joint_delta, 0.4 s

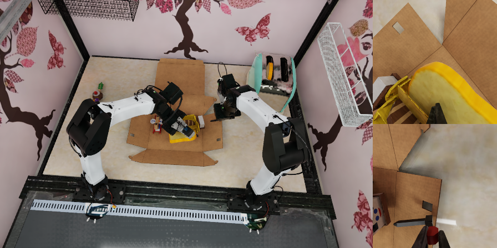R joints 21 96 71 -50 2 8, 337 -180 98, 26 7 -96, 23 -97 -1, 13. L joints -39 107 76 -42 30 89, 253 -18 89, -13 -55 -82, -74 60 -29, 0. Camera -184 -35 915, 50 1 -87, 6 -100 2

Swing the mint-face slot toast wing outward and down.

R500500500500500500494 L489491469528478477500
